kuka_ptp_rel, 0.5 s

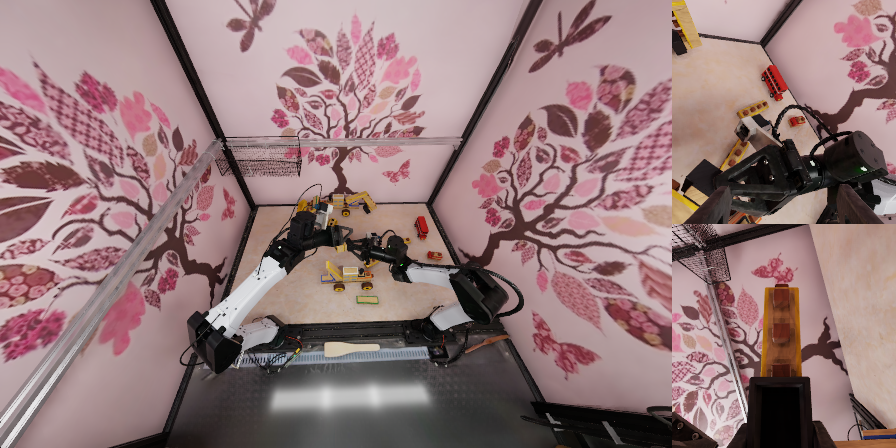R joints 33 86 34 46 -33 101, 297 -4 202, 40 91 -9, -26 2 -97, 31. L joints -34 67 66 -20 23 -34, 276 34 331, 49 -80 -34, -51 -58 63, 58. Camera -140 80 871, 64 -3 -77, -4 -100 0

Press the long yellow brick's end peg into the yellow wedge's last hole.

R: PTP_REL {A1 -0.06, A2 -0.07, A3 0.06, A4 -0.23, A5 -0.09, A6 0.00}
R: GRIP(0.0)
L: PTP_REL {A1 18.79, A2 -3.83, A3 -19.57, A4 19.45, A5 21.93, A6 -33.82}
L: GRIP(57.3)
